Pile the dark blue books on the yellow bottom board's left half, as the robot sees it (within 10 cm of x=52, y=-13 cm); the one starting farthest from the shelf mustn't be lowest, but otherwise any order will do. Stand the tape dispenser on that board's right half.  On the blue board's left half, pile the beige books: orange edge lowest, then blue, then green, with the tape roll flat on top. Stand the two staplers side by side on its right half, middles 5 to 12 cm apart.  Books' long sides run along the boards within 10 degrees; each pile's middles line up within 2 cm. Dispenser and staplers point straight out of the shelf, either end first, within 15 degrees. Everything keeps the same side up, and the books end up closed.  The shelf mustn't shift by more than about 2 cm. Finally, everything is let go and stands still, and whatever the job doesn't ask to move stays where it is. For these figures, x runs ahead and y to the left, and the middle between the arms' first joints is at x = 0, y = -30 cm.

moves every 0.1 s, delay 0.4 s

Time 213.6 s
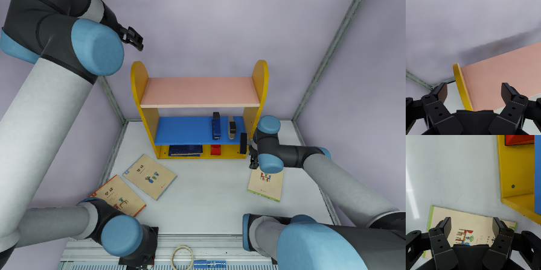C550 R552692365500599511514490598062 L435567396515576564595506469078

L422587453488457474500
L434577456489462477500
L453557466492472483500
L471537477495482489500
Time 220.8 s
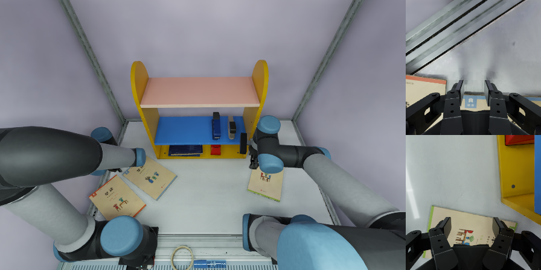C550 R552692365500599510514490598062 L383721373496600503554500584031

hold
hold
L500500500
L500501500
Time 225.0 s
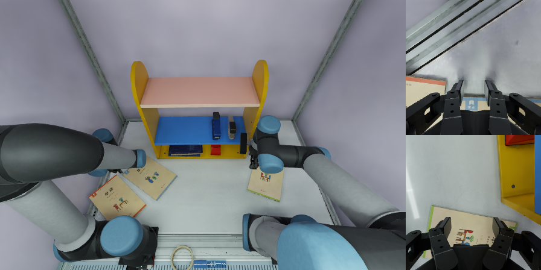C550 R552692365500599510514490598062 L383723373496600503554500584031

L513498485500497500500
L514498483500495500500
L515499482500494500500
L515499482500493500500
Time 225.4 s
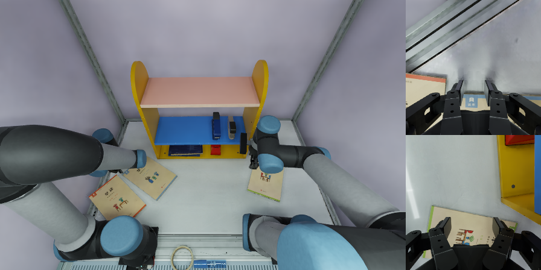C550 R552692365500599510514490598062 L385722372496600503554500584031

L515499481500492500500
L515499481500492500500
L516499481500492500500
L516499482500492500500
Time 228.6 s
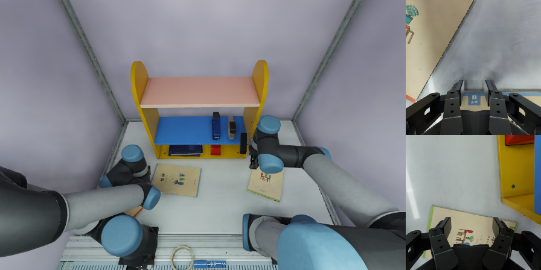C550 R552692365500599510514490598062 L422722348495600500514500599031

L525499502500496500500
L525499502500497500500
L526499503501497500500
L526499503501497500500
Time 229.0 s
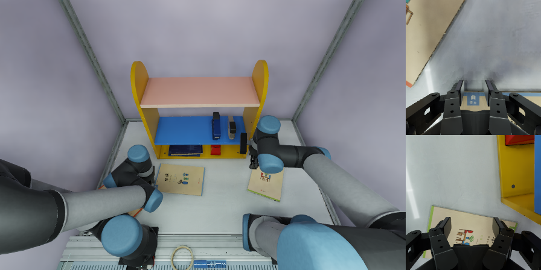C550 R552692365500599510514490598062 L428722348495600500510501599031

L526499504501497500500
L526499504500497500500
L526499504500497499500
L527499505500497499500
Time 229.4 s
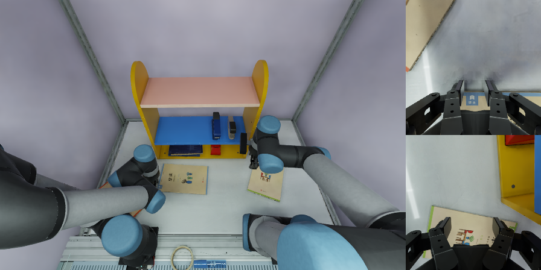C550 R552692365500599510514490598062 L433722348494600500507500600031

L527499505500497499500
L527499505
L527498505501497500500
L527498505
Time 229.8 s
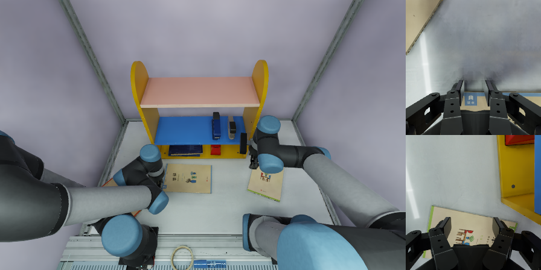C550 R552692365500599510514490598062 L439722348494600500505500600031

L527498505501497500500
L527499505
L527499505
L526499505500498499500
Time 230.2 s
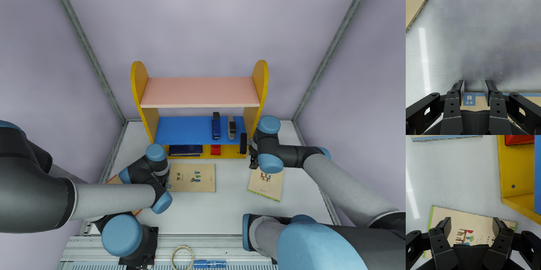C550 R552692365500599510514490598062 L445722349494600500502500600031

L527499505500498499500
L527499505500497499500
L527499505
L527499505
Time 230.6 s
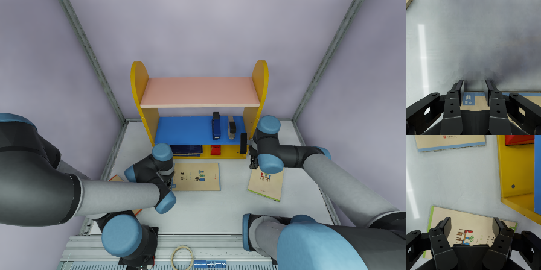C550 R552692365500599510514490598062 L451722350494600500501500600031

L527498505500497500500
L527498505
L527498504
L527499504500498500500
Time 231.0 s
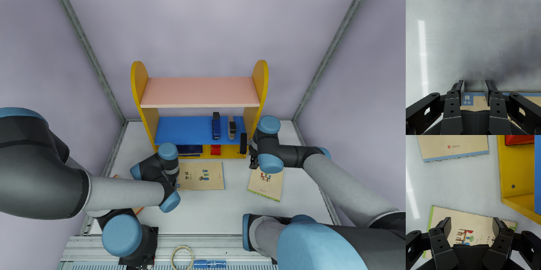C550 R552692365500599510514490598062 L456722350494600500498500600031

L526499504
L521499503500498499500
L513495503
L506490502
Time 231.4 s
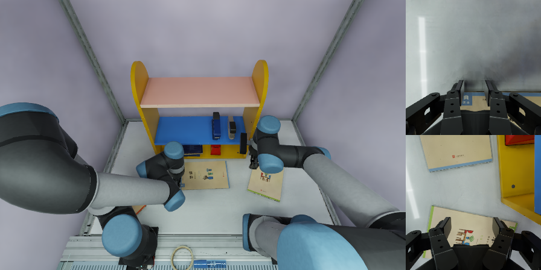C550 R552692365500599510514490598062 L462722351494600499496500600031

L500472501500499500519
L496455501501500500519
L496459501501500500519
L497468502501500500519
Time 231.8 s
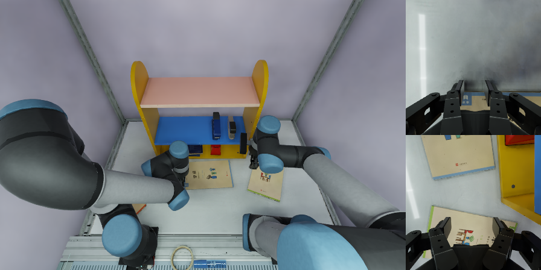C550 R552692365500599510514490598062 L466722352494600499495501600031

L499480502501500499507
L500488502
L501493502
L501495502
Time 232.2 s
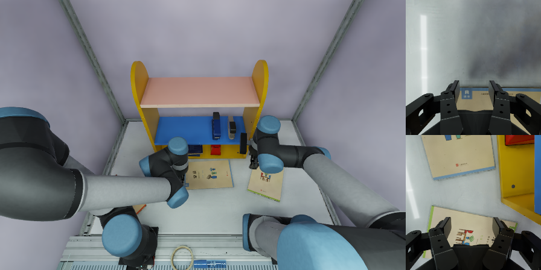C550 R552692365500599510514490598062 L465713351494600499495500600050

L502497502
L501498501
hold
hold
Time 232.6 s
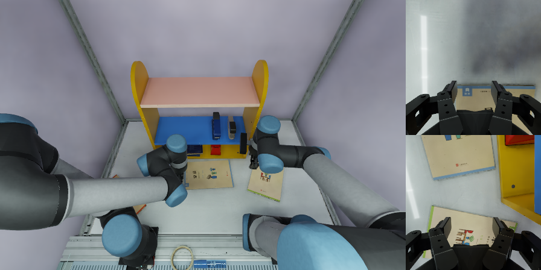C550 R552692365500599510514490598062 L465711351494600500495500600050

hold
hold
L495501501499499501500
L480502505500496502500
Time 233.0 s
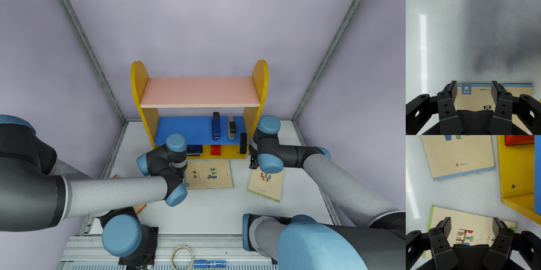C550 R552692365500599510514490598062 L465710352495600500495500600050

L457502510500491504500
L429503513500486506500
L401503511500480508500
L375504503499475511500
L396504499499479509500
L384504486498477510500
L375504471497474511500
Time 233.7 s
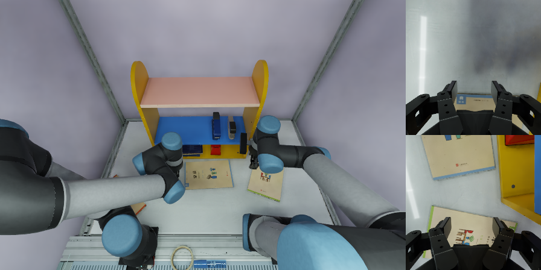C550 R552692365500599510514490598062 L454710355492600500487499599050

L399504472497479509500
L390504457495476509500
L387504441494474510500
L411504448495479508500
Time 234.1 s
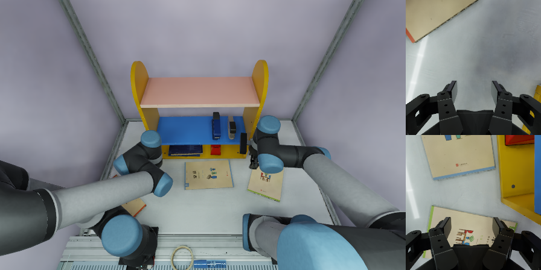C550 R552692365500599510514490598062 L427711355484599497468498595050

L409504434494477508500
L415504423493476507500
L419504414492475507500
L428504411491476506500
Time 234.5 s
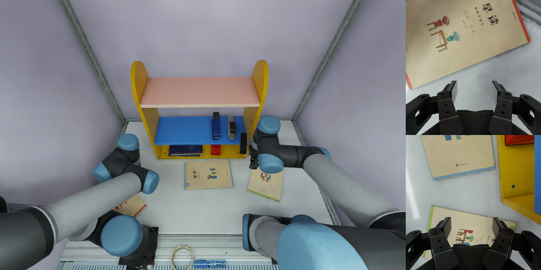C550 R552692365500599510514490598062 L400711345478597490449498586050

L443504418492479505500
L460503435493485504500
L476503456495490502500
L487502473497494501500
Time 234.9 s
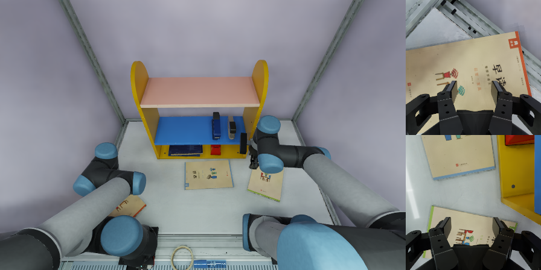C550 R552692365500599510514490598062 L380712328475595480434498575050

L494502485498497501500
L497502491
L499502494
L500502496
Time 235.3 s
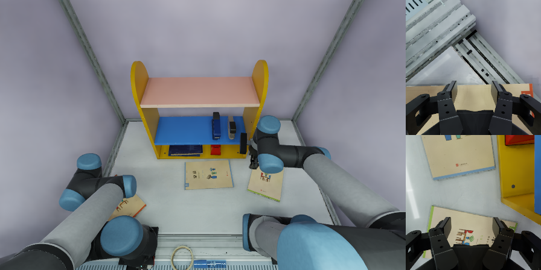C550 R552692365500599510514490598062 L371712314476593473425500566050

L500501497
L500501498
hold
hold
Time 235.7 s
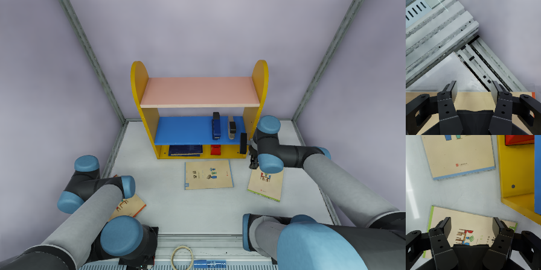C550 R552692365500599510514490598062 L370712313476593472424500565050

hold
hold
hold
L500506501
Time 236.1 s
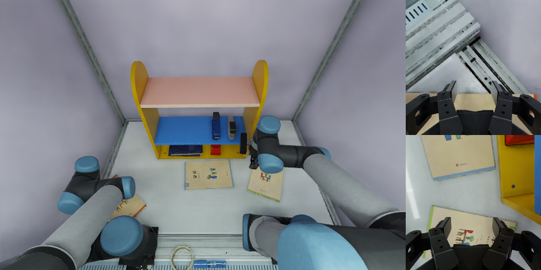C550 R552692365500599510514490598062 L370713312475593471424500565050

L499512501
L498517500
L498515500
L499517499
L499519499
L500515499
L500514499
L500512499
